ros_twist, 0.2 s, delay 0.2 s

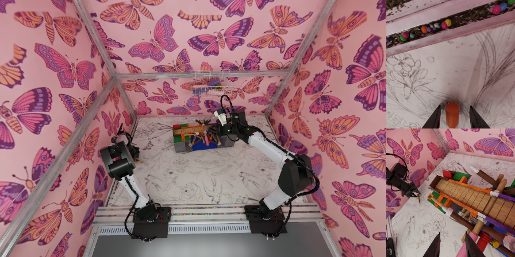R 400 -31 250, 42 79 -45, 63 -61 -48, 29. L 332 475 13, 0 -1 -100, 96 -29 0, 33. Camera -121 73 886, 64 0 -77, -2 -100 -1

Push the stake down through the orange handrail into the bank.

right_twist: {linear: {x: 0.000, y: 0.000, z: 0.000}, angular: {x: 0.00, y: 0.00, z: 0.00}}
right_gripper: {position: 0.031}
left_twist: {linear: {x: 0.003, y: 0.003, z: 0.029}, angular: {x: 0.02, y: -0.02, z: 0.00}}
left_gripper: {position: 0.000}
